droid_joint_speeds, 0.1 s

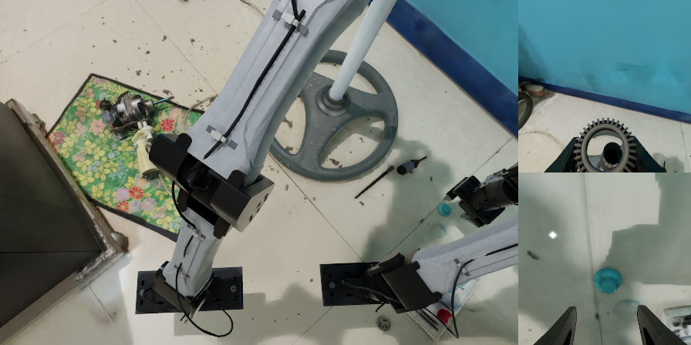R joints -60 131 62 -22 0 -5, 169 -473 55, -1 1 -100, -81 -58 0, 58. L joints -38 124 149 -50 -1 0, 465 -167 582, 73 -54 -41, -59 -80 0, 46. Camera 52 53 846, 27 -2 -96, -4 -100 1

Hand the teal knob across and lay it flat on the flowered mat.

[0.00, 0.00, 0.00, 0.00, 0.00, 0.00, 0.37, -0.01, 0.09, 0.11, -0.18, 0.01, -0.01, 0.57]
